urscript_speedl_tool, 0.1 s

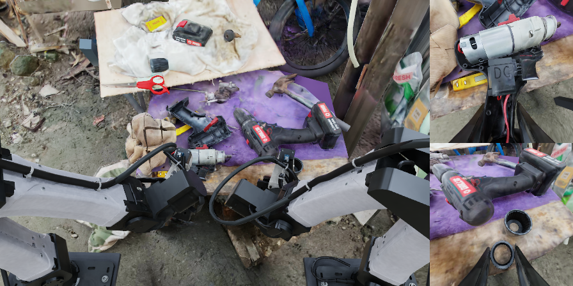R 160 679 347, 26 56 78, 96 -7 -27, 34. L -81 680 316, 18 78 59, 95 1 -30, 43. Camera 703, 0 83 56, 100 0 0

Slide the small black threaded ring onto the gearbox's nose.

speedl(in_tool([0.081, 0.020, -0.071, 0.37, -0.40, -0.99]), a=5) # right
rq_move(255) # right
speedl(in_tool([0.000, 0.000, 0.000, 0.00, 0.00, 0.00]), a=5) # left
rq_move(255) # left
